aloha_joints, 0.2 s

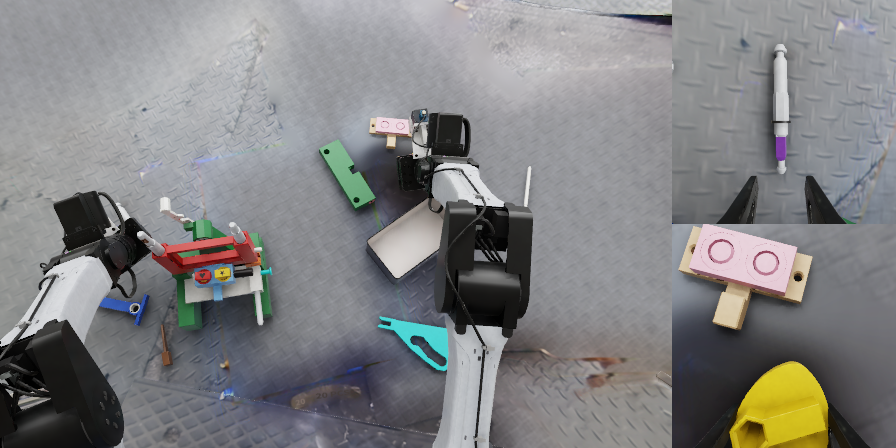R joints -21 150 104 -15 -6 -12, 551 -356 18, 50 -8 -86, -14 -99 1, 59. L joints 6 137 91 -16 1 -18, 538 220 60, 47 3 -88, 36 -92 16, 36. Camera 165 -64 875, 34 -10 -93, -29 -96 0
[0.101, 2.388, 1.582, -0.272, 0.021, -0.320, 0.38, -0.366, 2.614, 1.816, -0.254, -0.104, -0.206, 0.63]

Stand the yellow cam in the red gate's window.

[0.101, 2.388, 1.582, -0.272, 0.021, -0.320, 0.39, -0.366, 2.602, 1.815, -0.264, -0.104, -0.206, 0.19]
